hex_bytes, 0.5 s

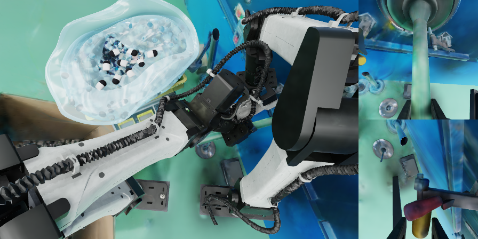R 220 516 247, 26 95 -18, 96 -27 -8, 29. L 170 447 130, 80 61 4, 25 -26 -93, 21. Camera 1071, -3 95 32, 100 4 0

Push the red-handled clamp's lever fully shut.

80A8007E780B816807D21800800800800800800FFF
